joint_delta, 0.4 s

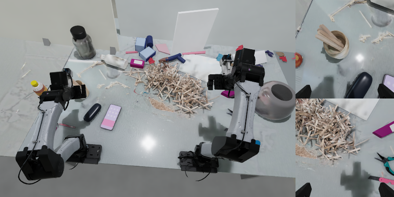R joints -12 77 96 -83 -6 -12, 280 -350 311, 46 2 -89, 3 -100 0, 95. L joints 10 54 49 -45 -2 0, 265 365 201, 62 15 -77, 19 -98 -4, 95. Camera -190 -44 940, 51 3 -86, 7 -100 1

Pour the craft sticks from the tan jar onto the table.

L452433295778399423500
